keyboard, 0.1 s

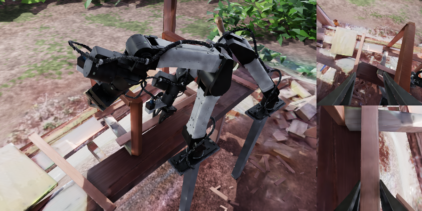R -4 803 745, -44 84 -31, -63 -4 77, 38. L -181 474 527, -61 72 34, 49 -1 87, 60. Camera 814, 0 69 72, 100 0 0

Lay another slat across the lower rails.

R> d1 f2 s1 x38
